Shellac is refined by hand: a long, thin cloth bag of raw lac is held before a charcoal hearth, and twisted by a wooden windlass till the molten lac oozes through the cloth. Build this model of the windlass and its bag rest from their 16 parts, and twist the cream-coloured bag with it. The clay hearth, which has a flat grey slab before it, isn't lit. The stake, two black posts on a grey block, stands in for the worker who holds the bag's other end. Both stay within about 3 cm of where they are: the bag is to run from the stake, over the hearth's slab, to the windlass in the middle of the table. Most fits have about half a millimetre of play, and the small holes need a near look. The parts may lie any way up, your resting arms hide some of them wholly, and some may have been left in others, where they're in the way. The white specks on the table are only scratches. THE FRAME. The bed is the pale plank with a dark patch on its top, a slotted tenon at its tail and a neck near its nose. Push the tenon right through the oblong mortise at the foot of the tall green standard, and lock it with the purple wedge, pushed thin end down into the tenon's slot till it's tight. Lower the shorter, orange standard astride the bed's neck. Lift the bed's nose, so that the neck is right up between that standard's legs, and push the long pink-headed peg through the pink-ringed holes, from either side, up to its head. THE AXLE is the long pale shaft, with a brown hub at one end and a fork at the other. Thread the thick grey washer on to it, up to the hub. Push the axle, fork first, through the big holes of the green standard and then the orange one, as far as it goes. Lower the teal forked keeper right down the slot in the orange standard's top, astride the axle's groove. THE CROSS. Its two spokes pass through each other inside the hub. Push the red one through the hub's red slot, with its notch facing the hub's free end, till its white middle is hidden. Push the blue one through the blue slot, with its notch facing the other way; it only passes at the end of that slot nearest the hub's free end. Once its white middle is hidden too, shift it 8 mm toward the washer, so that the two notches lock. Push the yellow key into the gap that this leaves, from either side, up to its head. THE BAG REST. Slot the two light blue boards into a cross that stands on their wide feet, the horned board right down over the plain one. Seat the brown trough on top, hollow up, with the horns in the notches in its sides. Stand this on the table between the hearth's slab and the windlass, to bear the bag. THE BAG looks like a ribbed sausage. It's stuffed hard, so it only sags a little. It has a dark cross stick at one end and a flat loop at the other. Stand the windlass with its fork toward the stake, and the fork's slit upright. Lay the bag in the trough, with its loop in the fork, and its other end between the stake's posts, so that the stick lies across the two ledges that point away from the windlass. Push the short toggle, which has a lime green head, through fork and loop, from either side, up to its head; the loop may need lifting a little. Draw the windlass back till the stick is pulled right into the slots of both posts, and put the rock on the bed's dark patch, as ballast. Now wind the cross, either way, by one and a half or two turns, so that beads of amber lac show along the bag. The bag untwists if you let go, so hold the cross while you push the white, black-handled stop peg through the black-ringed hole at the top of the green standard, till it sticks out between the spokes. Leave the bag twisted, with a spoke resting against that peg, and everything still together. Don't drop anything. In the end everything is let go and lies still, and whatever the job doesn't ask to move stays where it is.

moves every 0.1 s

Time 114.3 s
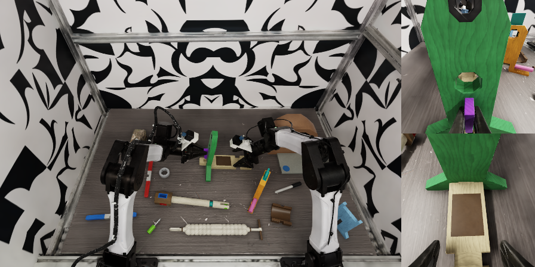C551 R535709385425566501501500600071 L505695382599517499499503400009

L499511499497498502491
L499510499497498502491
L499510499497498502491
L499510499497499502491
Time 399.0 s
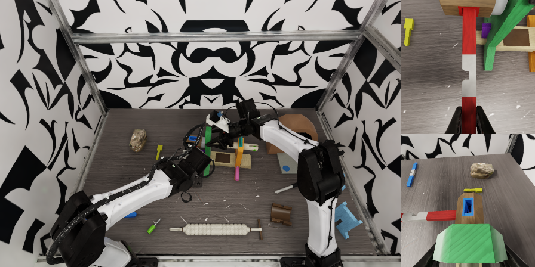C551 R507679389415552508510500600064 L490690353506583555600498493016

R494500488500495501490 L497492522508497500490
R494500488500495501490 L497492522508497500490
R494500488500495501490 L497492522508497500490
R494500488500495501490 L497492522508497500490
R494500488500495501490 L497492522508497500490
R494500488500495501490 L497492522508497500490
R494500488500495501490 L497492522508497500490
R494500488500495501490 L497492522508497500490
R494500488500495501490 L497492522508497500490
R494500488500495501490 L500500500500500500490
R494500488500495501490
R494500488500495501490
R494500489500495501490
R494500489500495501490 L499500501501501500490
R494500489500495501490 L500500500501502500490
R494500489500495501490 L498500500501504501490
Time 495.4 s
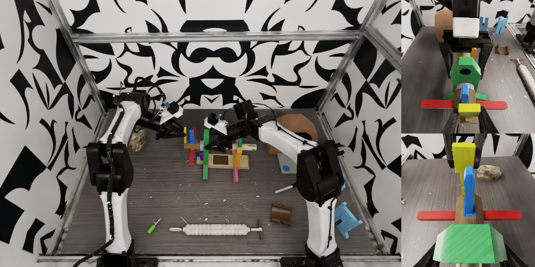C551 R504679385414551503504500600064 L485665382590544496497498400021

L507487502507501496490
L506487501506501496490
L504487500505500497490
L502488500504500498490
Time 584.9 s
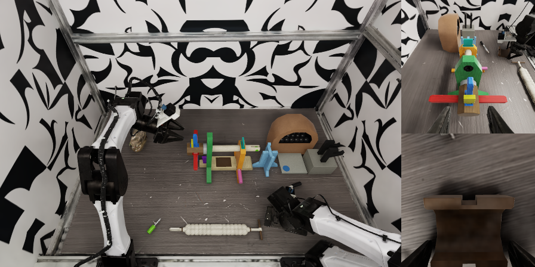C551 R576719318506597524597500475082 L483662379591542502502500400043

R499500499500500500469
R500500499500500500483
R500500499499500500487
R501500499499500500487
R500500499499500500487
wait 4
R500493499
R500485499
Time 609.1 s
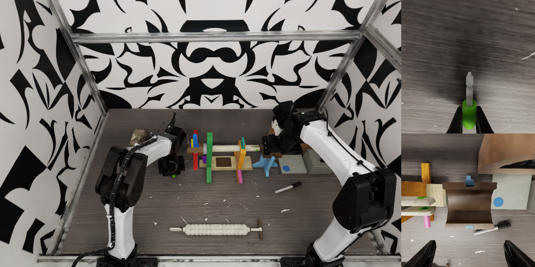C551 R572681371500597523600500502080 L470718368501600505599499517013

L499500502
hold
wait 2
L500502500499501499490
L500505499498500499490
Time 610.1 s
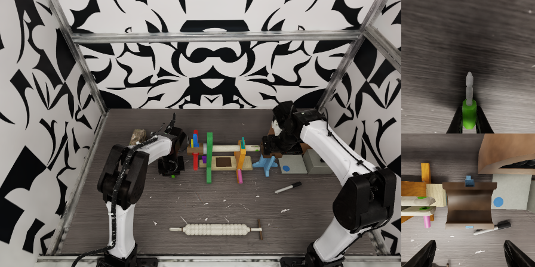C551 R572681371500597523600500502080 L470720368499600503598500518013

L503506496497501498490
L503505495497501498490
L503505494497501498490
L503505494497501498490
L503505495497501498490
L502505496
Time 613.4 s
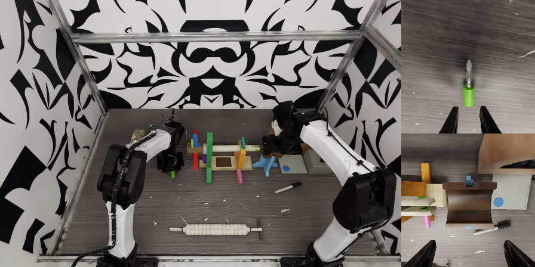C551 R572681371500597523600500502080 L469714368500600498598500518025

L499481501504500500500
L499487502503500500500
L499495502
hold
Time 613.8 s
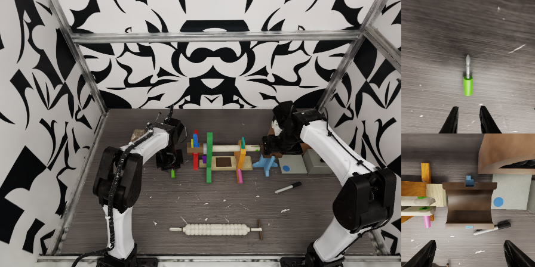C551 R572681371500597523600500502080 L470709368501600501598498518025

hold
hold
L499502501
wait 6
L500500496504500501500
L499499491508501501500
L496496481515500502500
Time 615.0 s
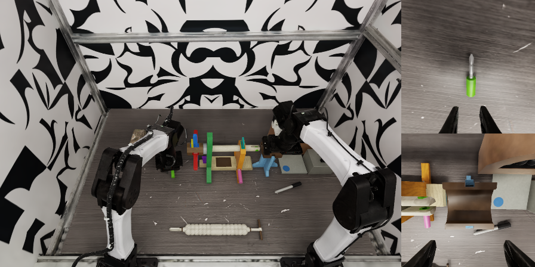C551 R572681371500597523600500502080 L468710366499600504598500518025

L496490475522500503500
L496486478528499503500
L496486483530498503500
L497490491531497503500
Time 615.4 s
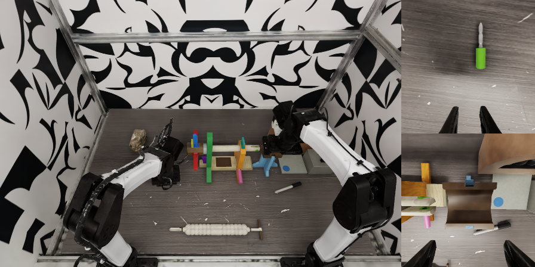C551 R572681371500597523600500502080 L467707354495597525599501515025

L497492495531496503500
L500495501531496503500
L501496506532496502500
L504498513533496502505
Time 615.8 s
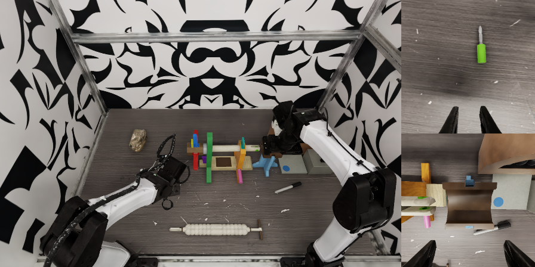C551 R572681371500597523600500502080 L466708349491587549599502514026

L505498518533496502505
L508497523532495501508
L508495524530495499506
L507496523527496499500
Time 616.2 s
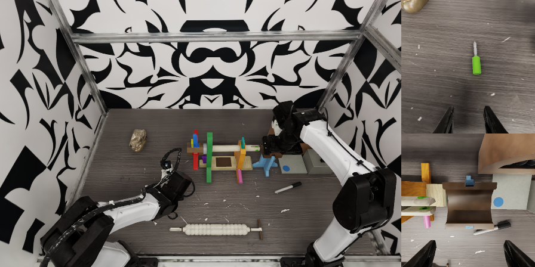C551 R572681371500597523600500502080 L468710353488571569599503515035

L504495517520496498500
L504494515517497498500
L505494513516498499500
L505499510516499500500
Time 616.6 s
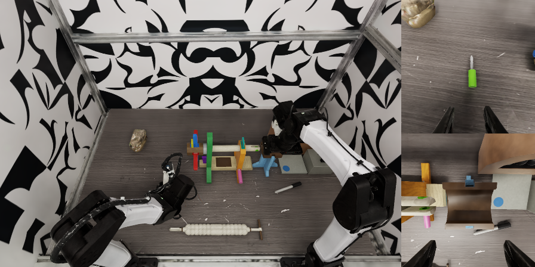C551 R572681371500597523600500502080 L470710357486560579599500517035

L504502508515499501500
L503500508515499500500
L503495508512499499500
L501493505509499498500
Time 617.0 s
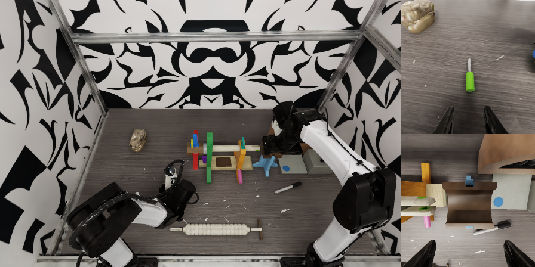C551 R572681371500597523600500502080 L471712358485553584598501517035

L501492503506499498500
L500496501504499499500
L499498499503500500500
hold
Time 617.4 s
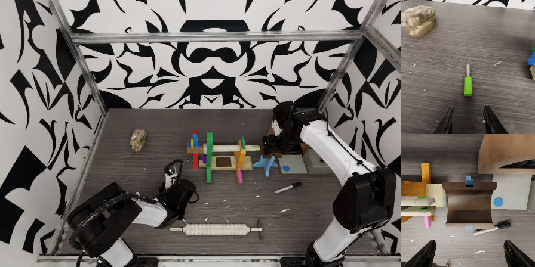C551 R572681371500597523600500502080 L471710359485550585598499518035

hold
L499501499
hold
hold
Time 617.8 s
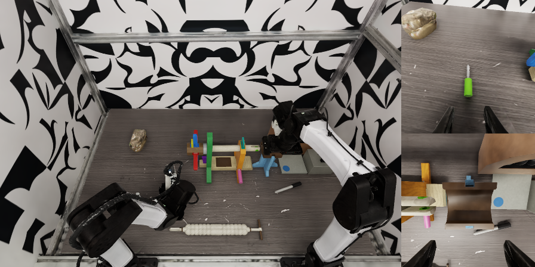C551 R572681371500597523600500502080 L471710359485548586598498518035

L499502499
L499502499
L498506505
L497510511
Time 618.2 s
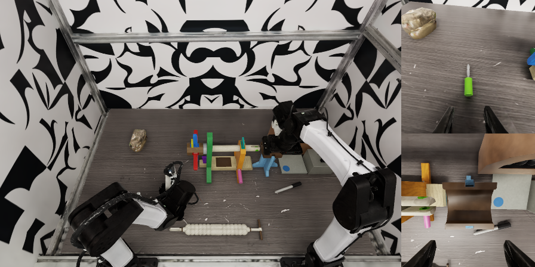C551 R572681371500597523600500502080 L471711359485548586598500518035

L496514518
L497511522
L502507523501501496500
L507502523502502495500
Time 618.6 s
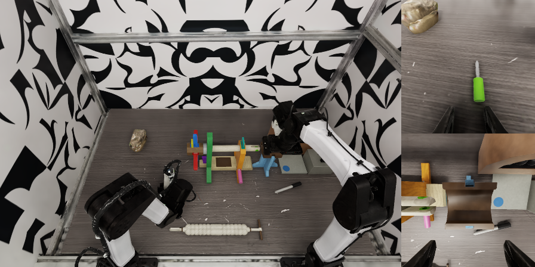C551 R572681371500597523600500502080 L467717363481550584598504520035

L509499522503502495500
L507499519503502495500
L506499516502502496500
L505499516502502496500
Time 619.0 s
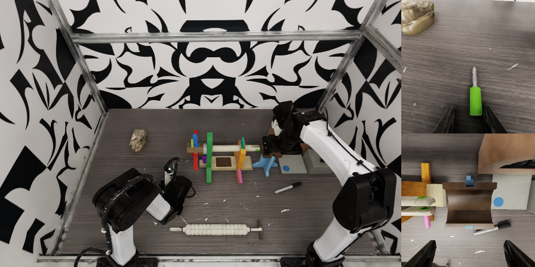C551 R572681371500597523600500502080 L468718367482549585598502519035

L505500515501502497500
L504501515501502497500
L504501512500502497500
L504501509499502498500
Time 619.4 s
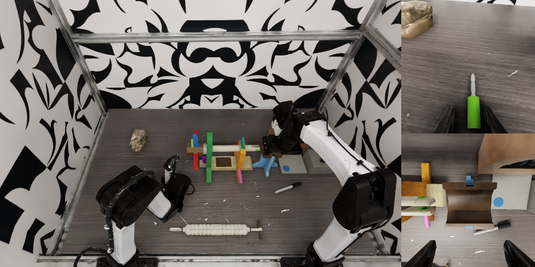C551 R572681371500597523600500502080 L468719369483548586598500520035

L504501506499502498500
L504501505499502498500
L504501505499502498500
L504501505
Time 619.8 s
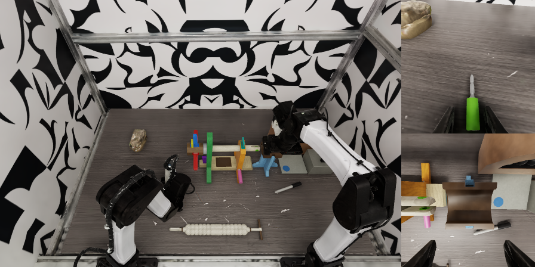C551 R572681371500597523600500502080 L468719370484548586598500519035

L503501504
L502501502
hold
hold
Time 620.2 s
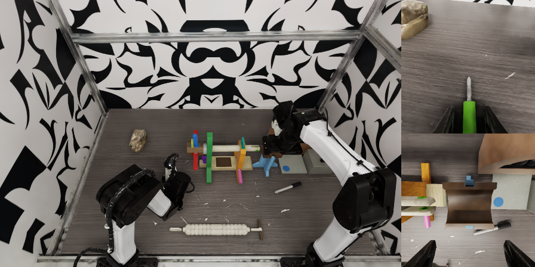C551 R572681371500597523600500502080 L469718371485548586598499518035

hold
hold
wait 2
L500501499499500500465
L500502499499500500465
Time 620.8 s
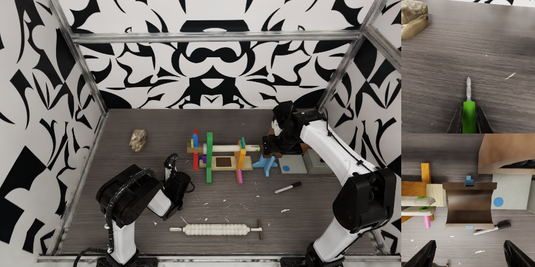C551 R572681371500597523600500502080 L469718371485548586598499518013

L500501499499500500486
L500501499500500500487
L500501499500500500487
L500501499500500500487
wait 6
R495499496501496500500
R490498491501493501500
R481496481502485502500
R473491473505480503500
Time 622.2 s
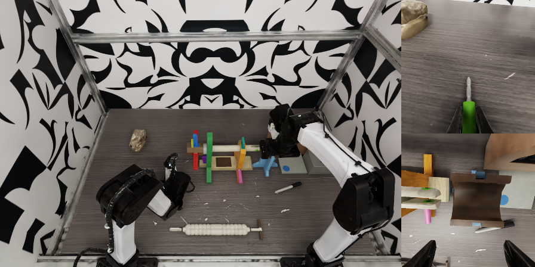C551 R569683367498598521600500510080 L469718371485548586598499518013

R468486469507476505500
R466483469508474506500
R466485471507474506500
R466489471506474506500
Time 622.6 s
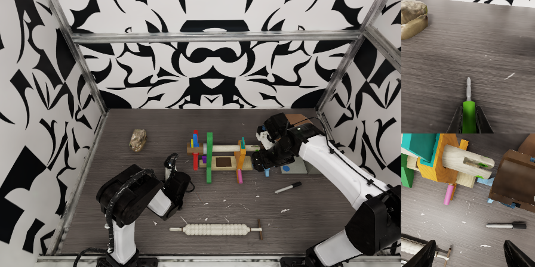C551 R559680357488596524594503534080 L469718371485548586598498518013

R466492470506473506500
R466494469506473506500
R466497469507473506500
R465498470507474507500
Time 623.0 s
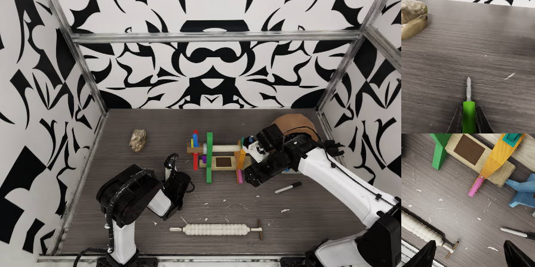C551 R548680346478595522581505559080 L469718371485548586598498518013

R466502471507474507500
R465504472507475507500
R474502482506481506500
R474504483505482507500
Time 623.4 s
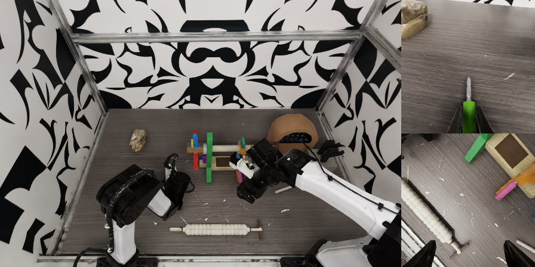C551 R539684337470594518565506576080 L469718371485548586598498518013

R473507482506481508500
R477507483505484507500
R474509480505482507487
R472510482506482508487
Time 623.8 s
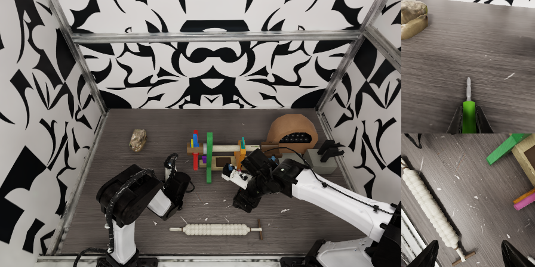C551 R533690331465593514551506586071 L469718371485548586598498518013

R473510483506483508493
R472512481506482508495
R470512482506481509495
R472512483506483508500
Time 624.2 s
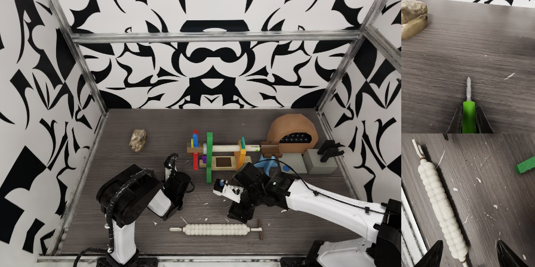C551 R526696324460591510535505594063 L469718371485548586598498518013

R471515482505482508500
R471517483505483508500
R472517483504483507500
R479509489503488506500
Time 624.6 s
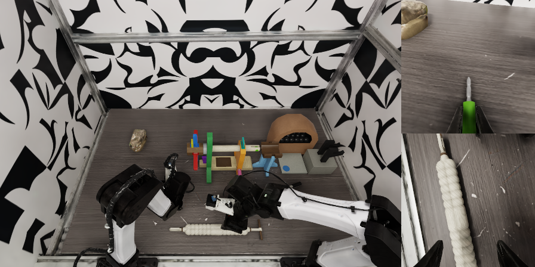C551 R520703317456590505519504598063 L469718371485548586598498518013

R480505492503490507500
R482504493503490507500
R484507490502490505500
R486507491502491504500
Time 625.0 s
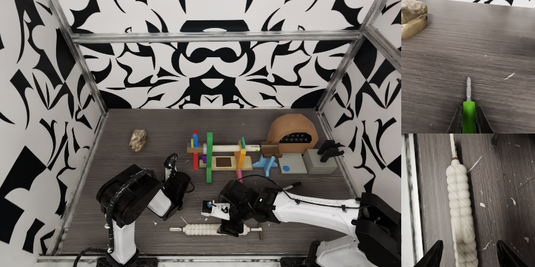C551 R516706315453588503511502599063 L469718371485548586598498518013

R488505492501492504500
R489504493501493504500
R490504493501494504500
R490504493501494504500
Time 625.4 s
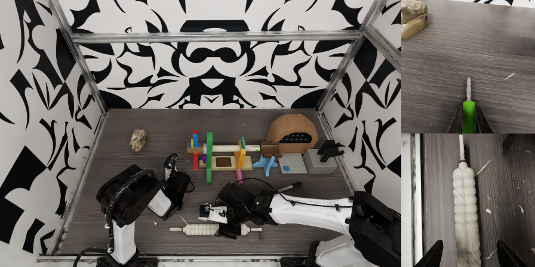C551 R513708313452587502505501600063 L469718371485548586598498518013

R491504493501494504500
R492502495500495503500
R494501496500496503500
R495499497500497503500
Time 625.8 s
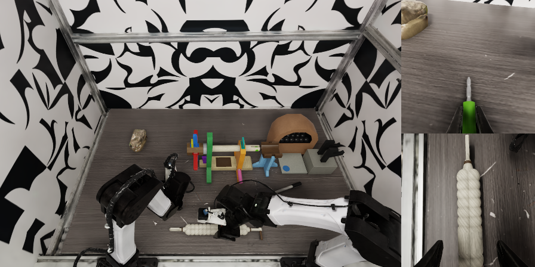C551 R512709313451587501503501600063 L469718371485548586598498518013

R495498497500497503500
R496499497500498502500
R497499497500498502500
R497499498
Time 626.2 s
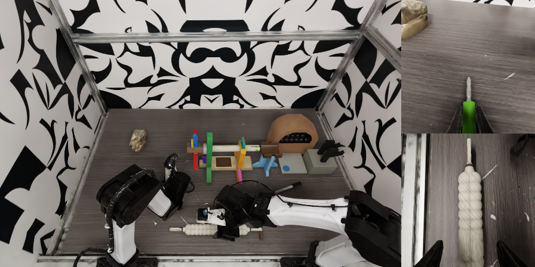C551 R512708312450586500501501600063 L469718371485548586598498518013

hold
hold
hold
hold
